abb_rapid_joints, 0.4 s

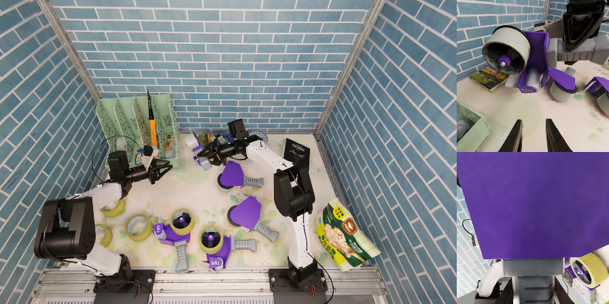R joints 25 121 102 -29 -62 56, 400 47 208, -9 93 -35, -17 -36 -92, 32. L joints 4 91 45 20 60 16, 387 186 179, 51 -83 -23, -83 -55 13, 25. Camera -124 -48 880, 64 -1 -77, -1 -100 1
T_ROB_R: MoveAbsJ [25.2,121.4,102.0,-29.3,-61.8,56.0], vmax, fine, tool0;
T_ROB_R: g_MoveTo 32.0;
T_ROB_L: MoveAbsJ [4.2,90.7,44.6,19.8,59.8,15.7], vmax, fine, tool0;
T_ROB_L: g_MoveTo 25.3;

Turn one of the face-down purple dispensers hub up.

T_ROB_R: MoveAbsJ [24.1,119.8,96.8,4.5,-71.9,87.8], vmax, fine, tool0;
T_ROB_R: g_MoveTo 0.3;
T_ROB_L: MoveAbsJ [-1.1,101.2,47.4,51.9,64.5,10.2], vmax, fine, tool0;
T_ROB_L: g_MoveTo 26.5;
